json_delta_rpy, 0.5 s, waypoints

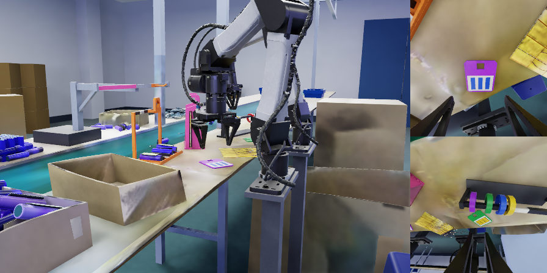R 291 -326 127, -19 8 -98, -19 -98 -5, 20. L 192 114 64, 0 0 -100, -59 -81 1, 86. Camera -165 1025 258, 39 -90 -18, -92 -39 0

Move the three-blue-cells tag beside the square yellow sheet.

{"right": {"position": {"x": 12.5, "y": -17.7, "z": 12.6}, "rotation": {"roll": -3.2, "pitch": -3.1, "yaw": -5.3}, "grip": 0.21}, "left": {"position": {"x": 0.8, "y": -0.7, "z": -0.3}, "rotation": {"roll": 0.1, "pitch": 0.0, "yaw": -0.1}, "grip": 0.93}}
